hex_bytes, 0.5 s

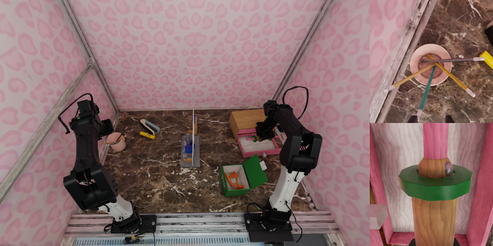R 417 766 518, 0 100 5, 11 5 -99, 27. L -408 636 479, -20 86 48, 91 -1 40, 26. Camera 873, -1 77 64, 100 2 0

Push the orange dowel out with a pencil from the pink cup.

8008008047F9802802D0B800800800800800800B89
